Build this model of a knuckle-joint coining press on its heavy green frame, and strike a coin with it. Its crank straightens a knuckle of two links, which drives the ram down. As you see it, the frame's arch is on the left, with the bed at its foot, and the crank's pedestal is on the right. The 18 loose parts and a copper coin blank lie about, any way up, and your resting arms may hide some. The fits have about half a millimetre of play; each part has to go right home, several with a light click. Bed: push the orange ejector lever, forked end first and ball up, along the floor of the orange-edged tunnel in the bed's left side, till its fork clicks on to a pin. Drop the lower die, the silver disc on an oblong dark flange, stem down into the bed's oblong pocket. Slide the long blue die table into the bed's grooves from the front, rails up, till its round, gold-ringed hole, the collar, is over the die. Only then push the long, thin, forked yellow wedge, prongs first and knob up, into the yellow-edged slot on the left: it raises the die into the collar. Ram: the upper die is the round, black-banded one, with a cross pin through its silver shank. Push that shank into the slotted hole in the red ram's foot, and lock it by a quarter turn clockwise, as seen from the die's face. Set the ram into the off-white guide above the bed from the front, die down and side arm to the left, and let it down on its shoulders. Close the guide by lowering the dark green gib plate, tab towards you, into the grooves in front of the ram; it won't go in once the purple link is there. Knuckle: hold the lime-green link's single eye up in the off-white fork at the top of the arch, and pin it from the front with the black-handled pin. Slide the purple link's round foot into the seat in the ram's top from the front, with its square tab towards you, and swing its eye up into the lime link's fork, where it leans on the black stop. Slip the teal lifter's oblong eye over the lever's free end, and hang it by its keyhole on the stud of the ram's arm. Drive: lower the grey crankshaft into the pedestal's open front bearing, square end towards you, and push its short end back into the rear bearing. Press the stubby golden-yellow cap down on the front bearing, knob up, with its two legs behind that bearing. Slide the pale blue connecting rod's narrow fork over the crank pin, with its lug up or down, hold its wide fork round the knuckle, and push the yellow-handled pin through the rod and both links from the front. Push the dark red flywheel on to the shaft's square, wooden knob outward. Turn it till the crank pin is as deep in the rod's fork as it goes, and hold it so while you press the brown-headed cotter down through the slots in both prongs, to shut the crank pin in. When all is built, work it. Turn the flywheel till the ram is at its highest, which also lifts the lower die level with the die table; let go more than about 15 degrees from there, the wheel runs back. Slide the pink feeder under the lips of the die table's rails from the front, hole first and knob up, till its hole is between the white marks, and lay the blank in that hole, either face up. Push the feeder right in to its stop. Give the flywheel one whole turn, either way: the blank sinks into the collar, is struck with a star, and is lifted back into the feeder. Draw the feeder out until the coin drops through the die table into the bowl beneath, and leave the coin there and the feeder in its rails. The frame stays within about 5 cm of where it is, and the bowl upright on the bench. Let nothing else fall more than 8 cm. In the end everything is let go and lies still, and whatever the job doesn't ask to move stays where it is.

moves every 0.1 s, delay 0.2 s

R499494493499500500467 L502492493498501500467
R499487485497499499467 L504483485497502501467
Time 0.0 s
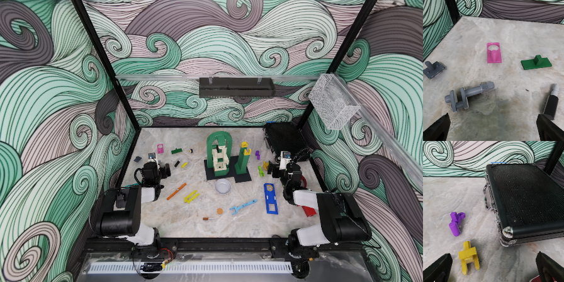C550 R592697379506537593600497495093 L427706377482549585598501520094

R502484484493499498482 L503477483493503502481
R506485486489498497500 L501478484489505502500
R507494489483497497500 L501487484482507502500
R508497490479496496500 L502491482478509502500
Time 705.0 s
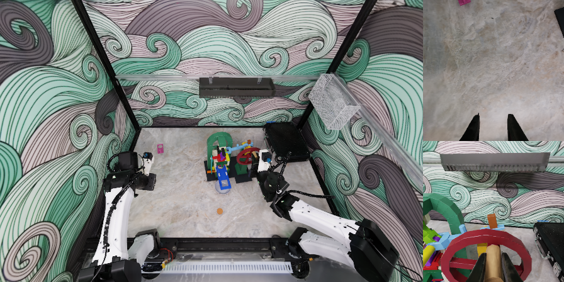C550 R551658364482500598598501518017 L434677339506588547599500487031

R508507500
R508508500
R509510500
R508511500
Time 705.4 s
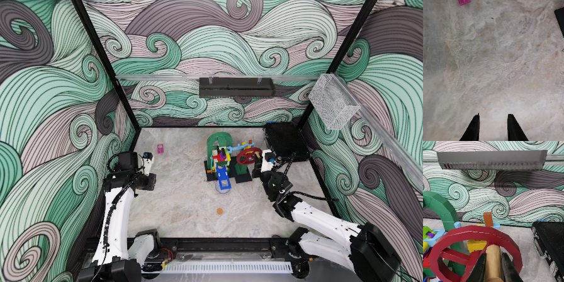C550 R554660364481500598598501519017 L434677339506588547599500487031

R507513500
R506513500
R506514500
R504513500
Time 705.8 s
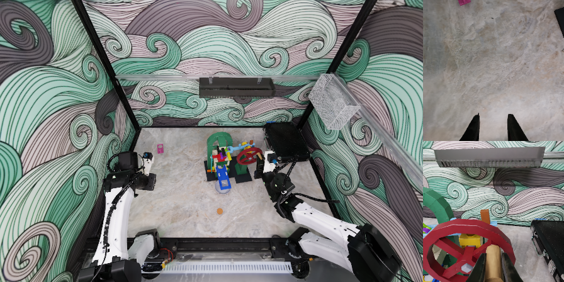C550 R557662365481499598598501519017 L434677339506588547599500487031

R503514500
R504516500
R504519500
R503520499
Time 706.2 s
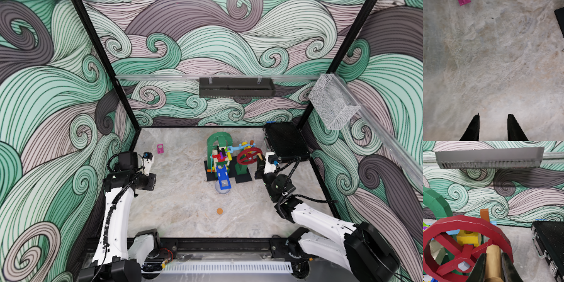C550 R557663365480497598598503520017 L434677339506588547599500487031

R500520499497499498500
R500518499497499498500
R500518499496499498500
R500518499496499497500
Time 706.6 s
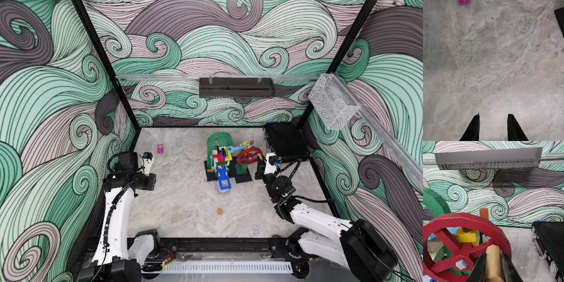C550 R558664365480495598598503520017 L434677339506588547599500487031

R500519499496499497500
R500518499496499497500
R500518499495499497500
R499518499495499497500
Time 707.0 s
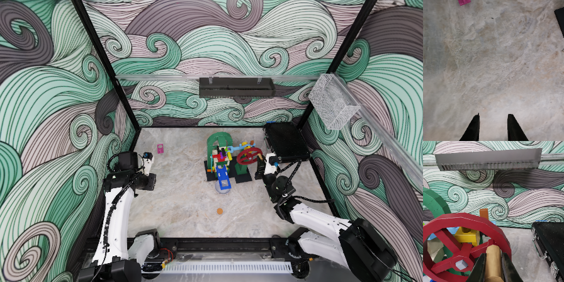C550 R558664365480494598598503520017 L434677339506588547599500487031

R499516499495499497500
R498513499496499498500
R497509499497499498500
R497506499
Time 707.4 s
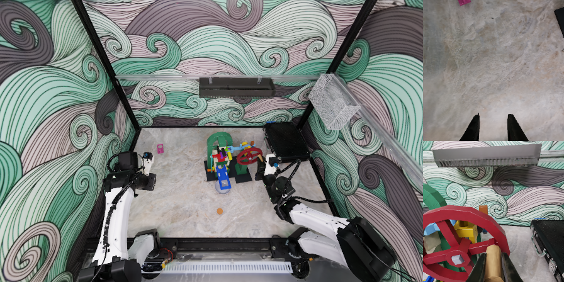C550 R559667365481497598598502519017 L434677339506588547599500487031

R497504499
R497503499
R497501499
R497497499
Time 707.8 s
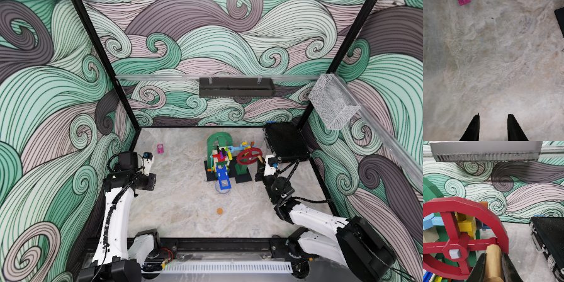C550 R559669365481500598598501519017 L434677339506588547599500487031

R498495500
R499494500
R499494500
R499494500
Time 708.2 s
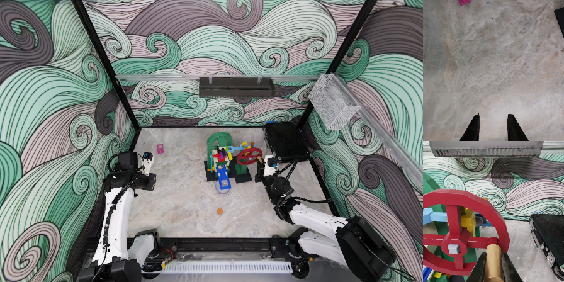C550 R559670365481501598598500519017 L434677339506588547599500487031

R499494500
R500496501
R502498501500500500500
R501498501500500500523
R500498500500500500523
R499495500501500501513
R500493500
R500492501503500502500
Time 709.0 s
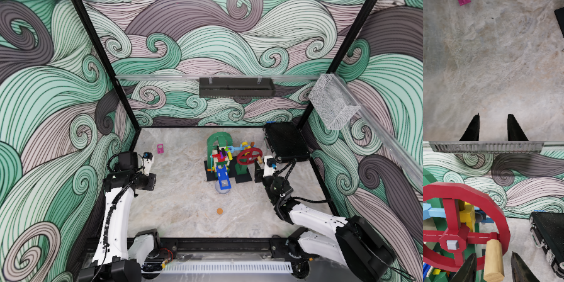C550 R559672365481503598598500519039 L434677339506588547599500487031

R501491501503500502500
R500491500503500502500
R499491500503499502500
R499491500503499502500
R499492500503499502500
R499493500
R499495500
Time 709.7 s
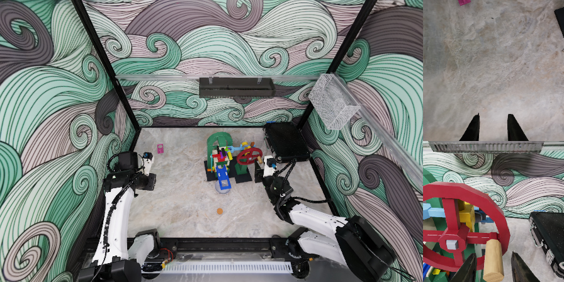C550 R559671365481502598598500519039 L434677339506588547599500487031

R500497500
hold
hold
hold
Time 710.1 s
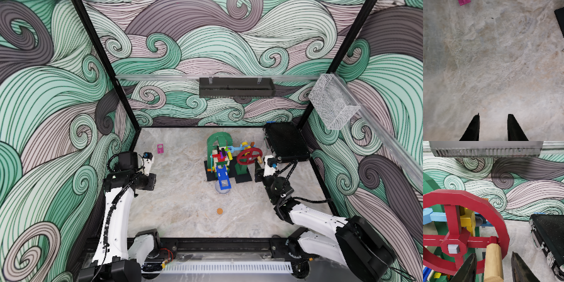C550 R559670365481500598598501519039 L434677339506588547599500487031

hold
hold
R499501498 L503491509503501497511
R499501495 L506482518506503493511
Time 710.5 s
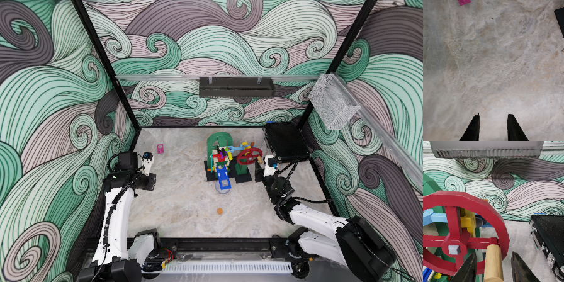C550 R559670365481500598598501519039 L434677339506588547599500487031

R500501491 L508485532508505491506
R501503489 L508491543511506490500
R501507488497500498500 L508499548512507490500
R501511491496501498500 L506498538511506492500
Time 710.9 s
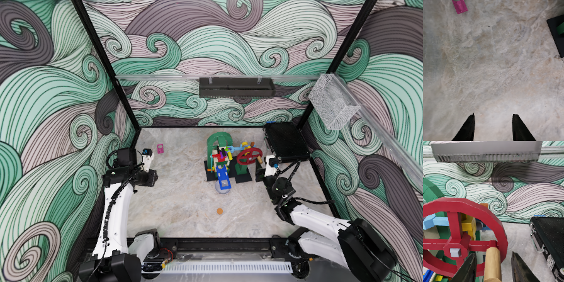C550 R559667363480497598598502520039 L435675345513586549599494484041

R502513489495501497500 L503500540511506494500
R502515486495501497500 L501503542511507495500
R503515483495501497500 L500508548511508496500
R503514487495502497500 L499505538510507497500
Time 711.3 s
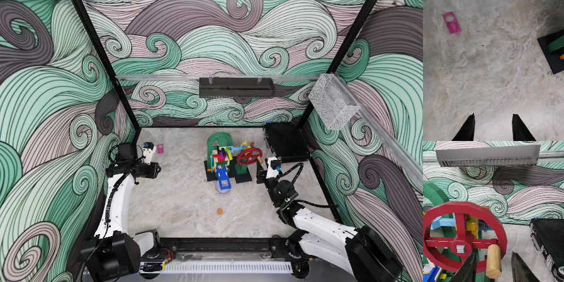C550 R560666360479496598598502521039 L436677356522581555597488479041

R504515490494502496500 L498504538511507498500
R505516491492502495500 L496505540512507499500
R505517490491502494500 L493511546512507499500
R503517492492502495500 L494507537511506499500
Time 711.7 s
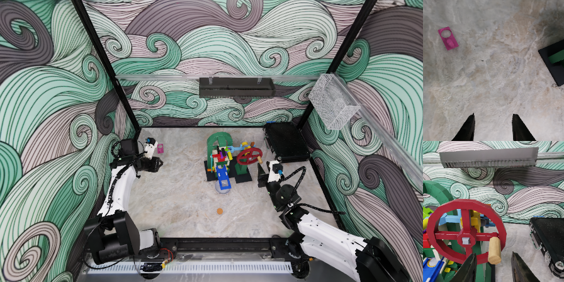C550 R561666356480496598598502520039 L436681367527577558596487474041

R505519497490502494500 L494507537513506499500
R507519500488502493500 L495507539516506499500
R508515500489502493500 L496510535514506499500
R507508501490501495500 L496516531513506499500
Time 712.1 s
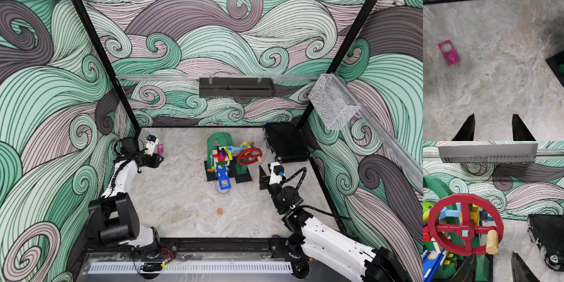C550 R562668354480502598598499520039 L433686378530572563594488469041

R506506502489500495500 L496514529514506499500
R505507502489500495500 L494514528516507498500
R504507501489499496500 L493515527516507498500
R503509500490499496500 L489516526516508499500
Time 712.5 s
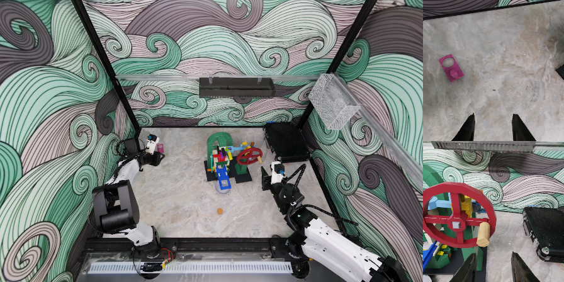C550 R565668354482510598598497518039 L432693386534565568593489464041

R504509499490499497500 L487515527516509500500
R504507499491500497500 L483514526515509501500
R505504499491500498500 L480513524513509501500
R505503499491500498500 L479509524512509502500
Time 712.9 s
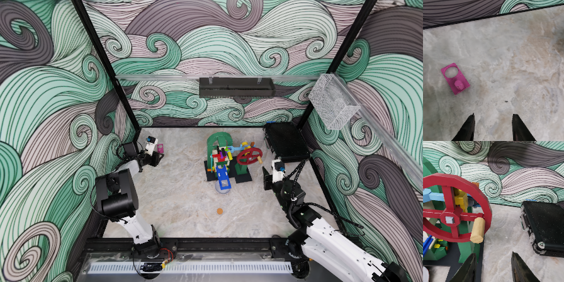C550 R566670354483518597598494519039 L427701392538558572591491459041

R506503499491500498500 L479504525512509503500
R505504498491500498500 L483505523511508503500
R505505497491500498500 L486508520509507502500
R506505496491500499500 L490511517507506502500
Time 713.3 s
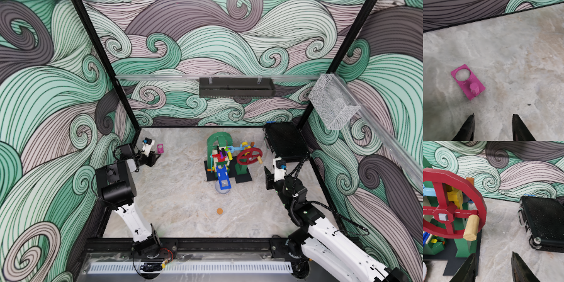C550 R569670355484524596598493518039 L420706398541554573589495454041

R507504496491500499500 L493511517506505501500
R507504496491500499500 L498510516506505501500
R506504496491500499500 L502509516505505501500
R506505495490500499500 L503505512505504501500
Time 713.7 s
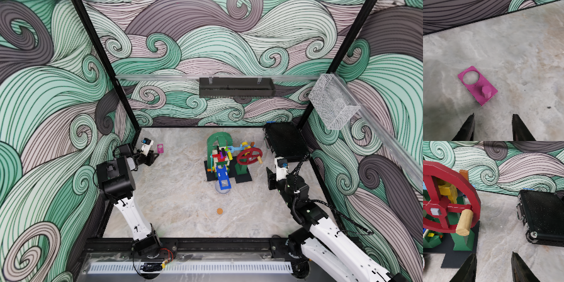C550 R571671354485530594598493518039 L417711402543553574587497451041

R507505495490500499500 L503501509504503500500
R507504494490500499500 L502497506504503500500
R507505494490500499500 L503498505504503500500
R507506493490499498500 L503498505503503500500
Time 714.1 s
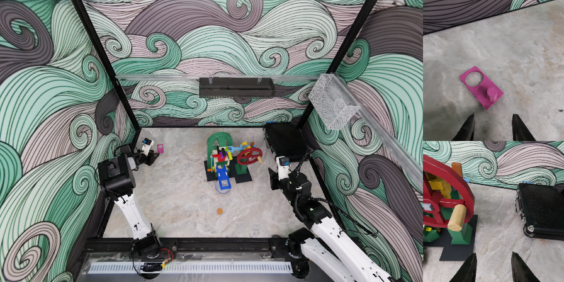C550 R574671353486537592598494518039 L417713404543552574587498451041

R507506493490499498500 L503498505503503500500
R507506493490499498500 L503499504502502500500
R506506494490499498500 L503500502
R507505494490499497500 L503500501
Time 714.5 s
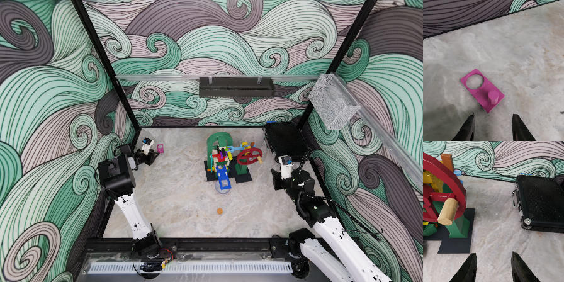C550 R576672352487544589598495517039 L417713405544550575587499450041

R507506494490499497500
R507507495490499496500
R507508494490499496500
R507508495489499496500
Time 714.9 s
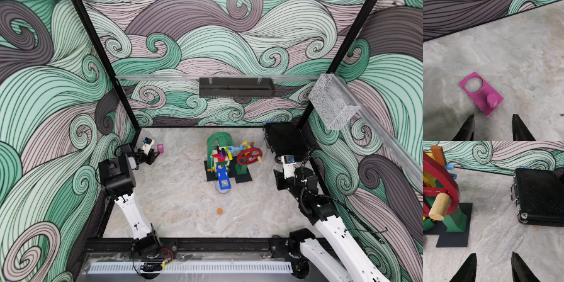C550 R579672351488550586598495516039 L418712406544550575586500449041

R507507495489498497500
R508507495488498497500
R509507494488498497500
R510506491485498498500
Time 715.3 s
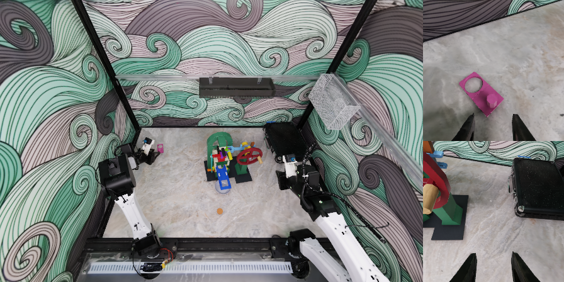C550 R582674351490557582599494516039 L418712406544550575586500449041

R512506489482498499500
R515506485478498500500
R516507481475497501500
R509509481479496501500
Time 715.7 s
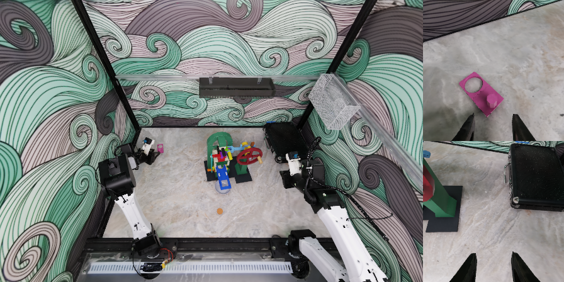C550 R588673351493567574599495515039 L418712406544550575586500449041

R507511480480497500500
R505512480483497499500
R508509483484498499500
R507508486487499499500
